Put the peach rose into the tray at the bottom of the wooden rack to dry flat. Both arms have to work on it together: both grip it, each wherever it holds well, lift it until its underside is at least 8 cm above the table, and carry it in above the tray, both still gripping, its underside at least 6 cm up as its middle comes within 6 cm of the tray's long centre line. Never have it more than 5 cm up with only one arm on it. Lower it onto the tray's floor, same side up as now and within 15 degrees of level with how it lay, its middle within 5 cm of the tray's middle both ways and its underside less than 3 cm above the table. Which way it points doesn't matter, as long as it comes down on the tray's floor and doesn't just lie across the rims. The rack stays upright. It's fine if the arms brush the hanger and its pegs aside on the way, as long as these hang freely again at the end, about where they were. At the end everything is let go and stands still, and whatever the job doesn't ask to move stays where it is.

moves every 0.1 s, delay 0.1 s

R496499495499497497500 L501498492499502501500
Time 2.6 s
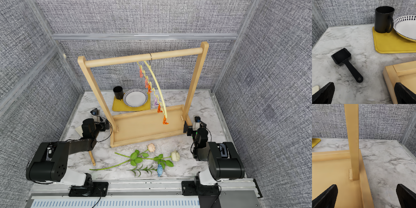C551 R562698372499523597600495502092 L406701379492542590599510504092

R492497489498495494500 L502496485497504501500
R484495480497490490500 L505493473495508503500
R478494475496487486500 L507491465494512504500
R471499471494484483500 L509494459491514505493
R469505469491482481500 L513501456488516506493
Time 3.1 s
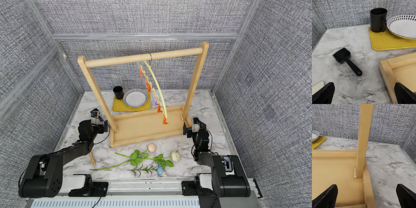C551 R558692367494522597599486510092 L407696372497543590599512497091

R469511468488482479495 L517506454486517506491
R470514468487482478495 L518511453484517506494
R469517468486483478495 L519513453484517506492
R470515470486483478500 L519514454483517506494
R472510473488484478500 L520512455484517506491
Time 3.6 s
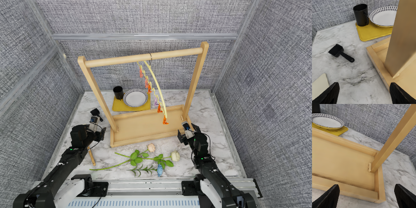C551 R545690355477530592588465533086 L412692357510551585596518478077

R475505474490485477500 L522507457485518506493
R475505475491485477495 L523502459487518506490
R476504476492485477495 L525500460487518506493
R477504478493486477495 L525502460487518506489
R478502479494487478500 L525503460488517505492
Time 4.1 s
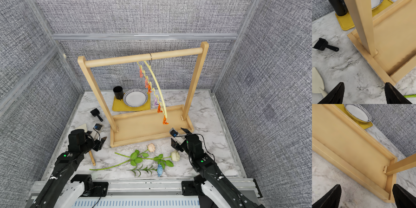C551 R531691345465546582565449557080 L420693343522564574588520457061

R478501481495487478495 L523503461488516505489
R479502483495487478500 L523504462488516506493
R479503485495487478500 L521503465489515506490
R479502487496487478500 L519503467490514506494
R478502489497486479500 L516505470490513507492
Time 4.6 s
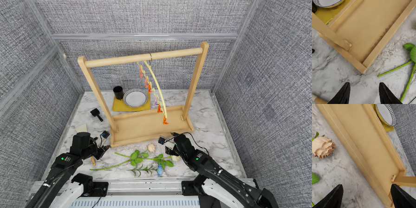C551 R519692337462561569536441572075 L431693329534574558574518435044

R479502490497486480500 L515506472491513507494
R479504491497486480494 L514507474491512507493
R479505491497485480494 L514509475491512506500
R479506493497484481500 L513510478491511506500
R479507494497484481500 L512511480491511506500
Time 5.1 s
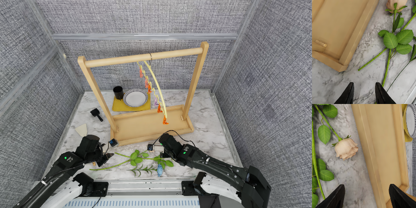C551 R508696332466575556504441581069 L439697319538582542556515419033

R480510496497484481500 L511512482491511506500
R481510497497484482500 L510512485492510505500
R488507498498487486500 L507508489495508503500
R491506499498489488500 L506508491496507502495
R493506499499491490500 L505508492497507501500
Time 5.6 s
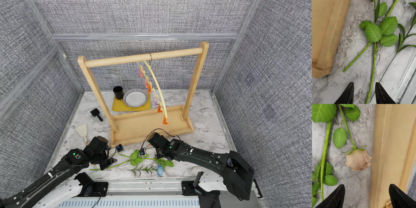C551 R501701331474584547477447582069 L443702313537589527544509411032

R492507500498492491500 L505510492496507501500
R493506499498493492500 L504512492496507501500
R495502499499495495500 L503509493497505501500
R496501499499495496500 L503508494498505500500
R497503500499495496500 L503507495498504500500
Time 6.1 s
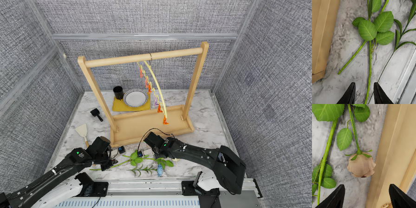C551 R498705332478587544467451581069 L444705312537590522539507408029

R496505501499495496500 L502509495498504500500
R496505502499496496500 L502509495498504500500
R496501502500497498500 L501507495498504500500
R495498502 L501504496499503500500
R495496502 L501503496
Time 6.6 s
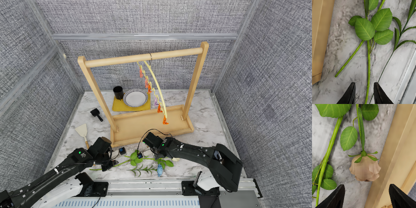C551 R498707332481589542461454580069 L445708312537591521537506407029

R496496502 L501502496
R496496502 L500503496
R496496502 L500503496
R497497502 L500502496
R498498500 L500501497
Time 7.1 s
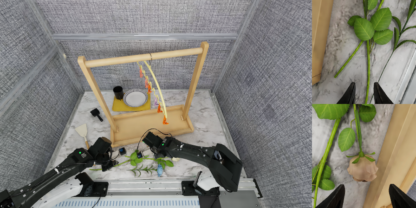C551 R497706332480588543461453579069 L445708311537591520536506407029

R500500499 L500500498
hold
hold
hold
R501501499
hold
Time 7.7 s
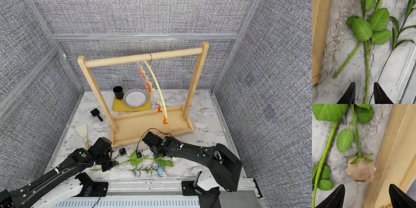C551 R497706333479588543461452579069 L445708311537591519535506407029

hold
hold
hold
hold
R498503494500503500500 L500507499500501500500
R495505489500505500500 L499514498
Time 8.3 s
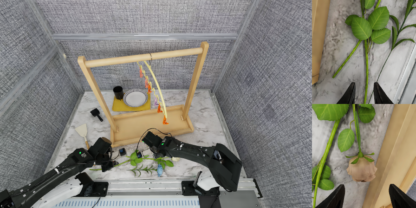C551 R497706332480588542460453579069 L445708311537591519535505406029

R494514494500505500500 L500521499500502500500
R496519503500505500500 L502520502
R499516509501505501500 L504512505503502497500
R499515510502504502500 L505510506503501497500
R500514511502504502500 L506508507503501497500
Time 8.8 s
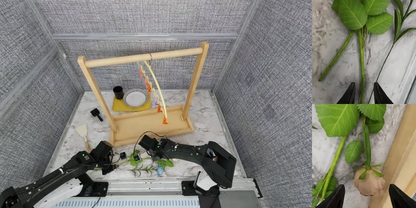C551 R494711330481589541460455580069 L444717308536592516533503405029

R501517510501504501500 L505509507503500498500
R502517508501503500500 L504508506502500498500
R503512505 L504504506503500498500
R503511505 L504503506503500498500
R503511505 L504504506502499498500
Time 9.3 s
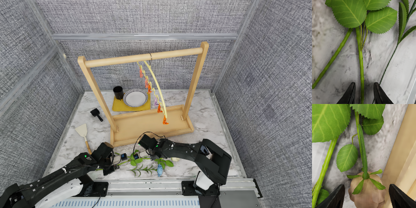C551 R493715333481589541462454580069 L444720308537592516532504405029

R503513505 L503506505
R504512504 L503505504
R505510503 L503503504
R505509503 L501505503
R505509502 L499505502
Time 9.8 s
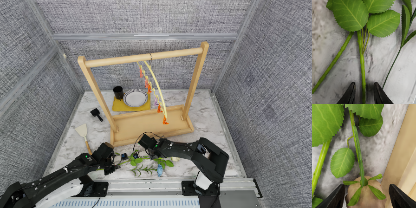C551 R492717334480589542463454581069 L445722309538591517532505405029

R506508501 L498504501
R506507501 L497505500
R507507500 L497505500
R506506500500501499472 L497505500500499501471
R507507500500501499472 L496504499499499502471
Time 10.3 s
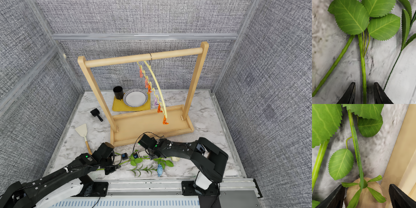C551 R492718335480588542463453580063 L446722310540590518531505405019

R505505501500501499486 L496504500500499502491
R504504500501500499490 L496504498
R504504500500500499491 L496504497
R504504500500500499491 L496504497
R504504500 L496504497
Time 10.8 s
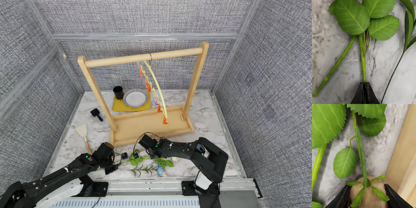C551 R492718335480588542464453581052 L446722311540590519533506406004

R504504499 L496504496
R504504499 L496504496
R504504499 L496504496
R504504499 L497504496
R504504499 L497504496
R504504499 L496504496
R504504499 L496504496
R504491499 L499491498499501501496
R503478499500500500490 L502478499500500500496
R511461495 L511460497
R521445492500501500490 L519447494500501500496
R536442486501502499490 L531446490500502500497
R545446483500503499490 L540450487499502500497
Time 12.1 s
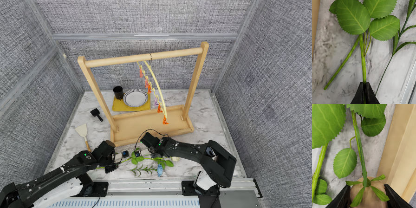C551 R496708333479588542466453581051 L449712310539590519532506406004

R548460482500503498490 L543461488499503499496
R546472484500503498490 L542472490498503499497
R543480485500503499490 L538479490498503500497
R542484488500503499490 L538483494498503500497
R544484492501503499490 L539484498499504500497
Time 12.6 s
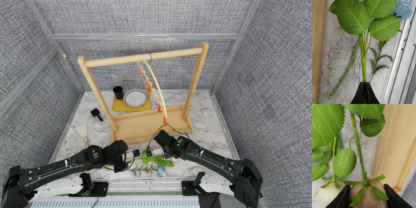C551 R514695328483588543471453584051 L466699307540590518527507404004

R544486494501503499490 L539487501499504500497
R540488503501503500490 L536489511499505500497
R537490511501503500490 L533490519499505500497
R534492516501503500490 L530492524499506500497
R526493523501502500490 L523493529498507500497
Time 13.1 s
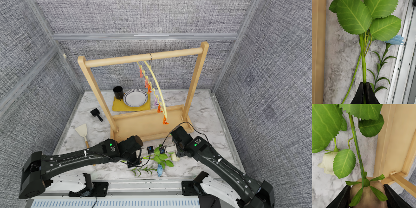C551 R531691329487589544478454586050 L483696312541590515521507402004

R519493528502502500490 L516494534499507500497
R513492534 L511493539499506500497
R508490539504500500490 L507494542499505500497
R505490542504500500490 L505493543500505500497
R505490542504500499490 L504494543500505500497
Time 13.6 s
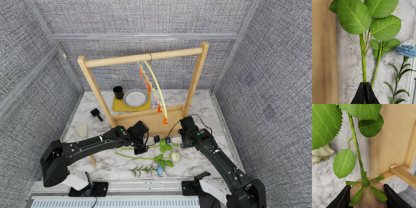C551 R539693341489590543485456589050 L489697327542590510514505401004

R503491543504500499490 L502496543500505500497
R501493543505500499490 L500497544500505500497
R500494543505500499490 L499498544500505500497
R498495544505499499490 L498500544500504500497
R497496545504499498490 L497501544500503500497
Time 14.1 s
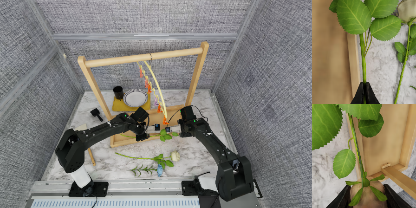C551 R540694357491590543490456589050 L490698346542591508509505401004

R496497545504498498490 L496502543500503500497
R496495532504497498490 L497500529
R496498531505497498490 L497502528
R494501533504497498490 L496505530500502499497
R493504542504498498490 L495509540
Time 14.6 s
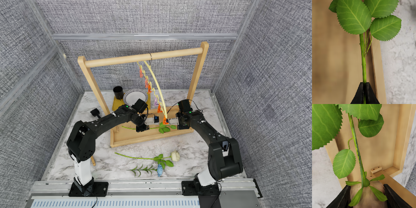C551 R539698370492590543492456589050 L488701360542591507507505400004

R491511543504497498490 L493516540
R492513539504497498490 L494518536500502499496
R492513533504497498490 L495518531
R493507528504497498490 L496512526
R495506522505497498490 L498511520
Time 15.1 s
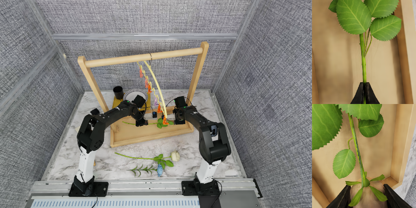C551 R536707383492590543492457590050 L485711374542591506506504400004

R496504518505497498490 L499509515
R496504515505497498490 L499509512
R496504513504497498490 L499509511
R497503512504497498490 L500508509
R497503511504497498490 L500507508
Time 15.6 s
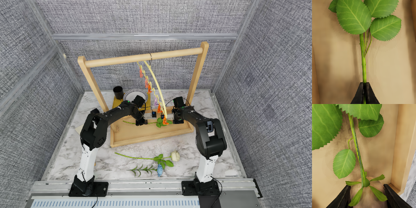C551 R536712387492590544493456589050 L484716378542591507506505400004

R498503509504497498490 L500507506
R498504508503497498490 L500508504
R498505506503497498490 L500508503
R498504505503497498490 L500507501
R498502504502497498490 L500505500
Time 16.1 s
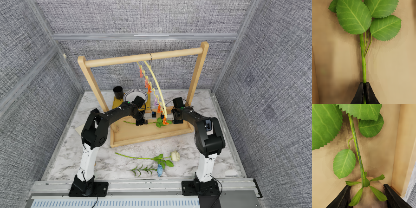C551 R535714389492589545492455589050 L484718380542590508506506400004

R498500504502497498490 L500503500
R498499504502497498490 L500503500
R498499504502497498490 L500502500
R498498504502497498523 L500501500499501499529
R498498504502497498523 L500499500499501500529
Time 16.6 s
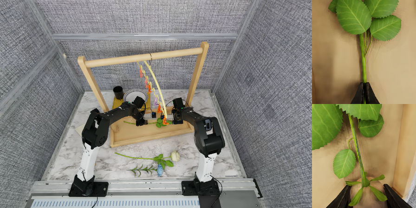C551 R536715389493589545492454589054 L484719380543590507505505400008

R499499502501499499515 L500499500500501500518
L502500499
L503500499
L503500499
hold
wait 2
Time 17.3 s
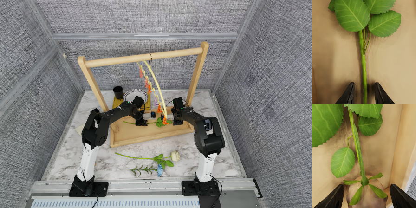C551 R536714390494588547488453587072 L484719380543590506505505400031

hold
hold
R500492496 L500492501
R500486492 L500485500
R501473485 L500471496
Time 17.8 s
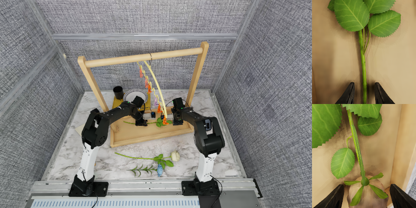C551 R536715390494589546490454588072 L483719379542590505505504400031

R502459480 L501459494
R503447475502499501508 L501448486502499499510
R504446470502499500508 L503437480504499498510
R504456470500499500510 L504435478505500497510
R504465471499499500506 L503442479505500497505
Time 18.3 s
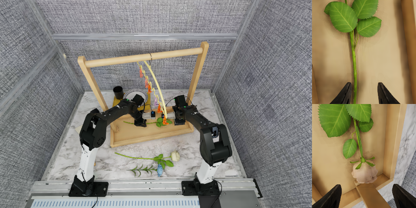C551 R537700383493588548490452587081 L483710374541591502505500400042

R503480479 L500462485503499498500
R502488487 L499478491
R501493492 L499486495
R501493495 L499487497503499499500
R500492496 L500486498503499499500
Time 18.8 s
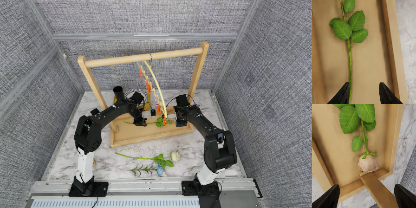C551 R537695378493589546490454588085 L483702371542591503504501400045

R500492497 L500486498504499499500
R500492498 L501485500504499498500
R500494498 L502487501504500498500
R500497499 L502492503503500499500
L501499503
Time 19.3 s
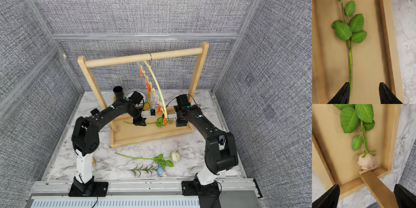C551 R538693377493588547490453587085 L483698370542590505505504400045

L501501502
L501501502
L501501501
hold
hold
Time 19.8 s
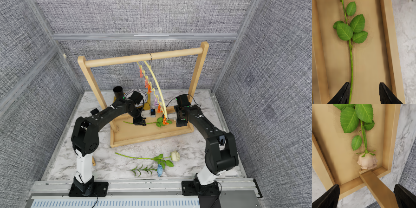C551 R538693377493588547490453587085 L483698370542590506505505400045

hold
hold
hold
hold
hold
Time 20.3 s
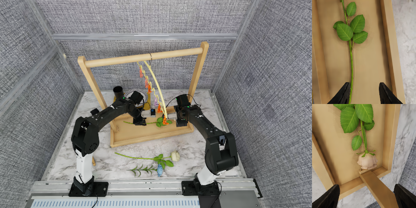C551 R538693377493588547490453587085 L483698370542590506505505400045

hold
hold
hold
hold
hold
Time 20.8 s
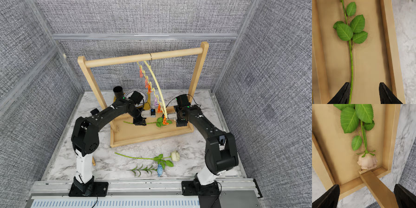C551 R537693377493588547489453587085 L483698370542590506505505400045

done
